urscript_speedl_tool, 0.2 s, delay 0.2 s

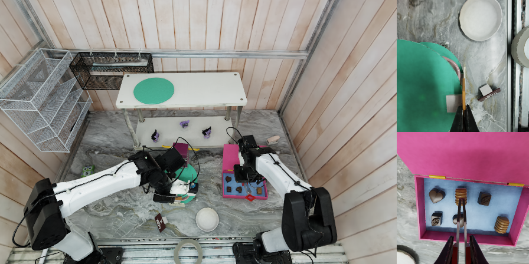R 199 796 393, 0 99 16, 100 0 5, 20. L -86 744 297, 23 97 1, -9 3 -100, 2. Camera 882, 1 78 63, 100 -1 0

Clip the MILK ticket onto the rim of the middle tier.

speedl(in_tool([0.000, 0.000, 0.000, 0.00, 0.00, 0.00]), a=5) # right
rq_move(219) # right
speedl(in_tool([0.001, -0.007, 0.000, 0.04, 0.00, 0.01]), a=5) # left
rq_move(206) # left
